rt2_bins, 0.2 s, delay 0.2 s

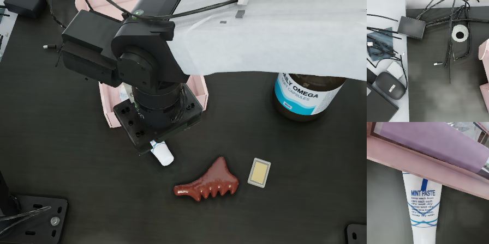R 134 78 63, 7 5 -100, 60 -80 0, 51. L 274 351 297, 46 -1 -89, 0 -100 1, 92. Camera -98 19 556, 46 4 -89, 9 -100 0

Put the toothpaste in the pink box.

0 128 129 121 128 128 128 110 128 128 128 128 128 128 0
